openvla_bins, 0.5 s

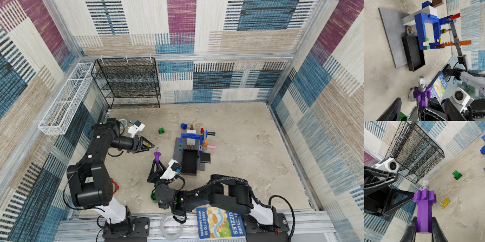R -117 193 812, -27 -75 60, 60 36 71, 18. L -152 124 815, 85 25 47, 53 -31 -79, 54. Camera 915, -2 -62 -79

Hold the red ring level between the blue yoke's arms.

129 131 84 129 127 128 0 128 128 128 128 128 128 152
